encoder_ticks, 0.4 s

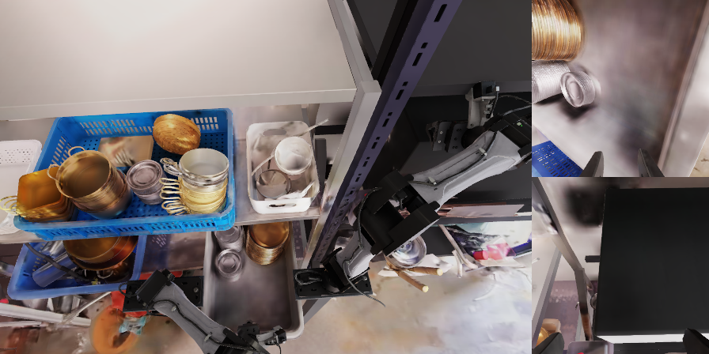R joints -65 90 97 -62 -49 -49, 270 -504 773, 84 -1 -54, -1 -100 1, 92. L joints -129 162 67 -18 -26 -50, -73 12 197, 58 -1 -82, -82 -8 -57, 28. Camera -175 -36 1307, 53 -3 -85, -7 -100 0
1305,3070,3149,1338,1491,1487,92,581,3894,2808,1848,1748,1483,28

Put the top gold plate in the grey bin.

1305,3070,3149,1338,1491,1487,92,739,3865,2742,1981,1735,1660,28
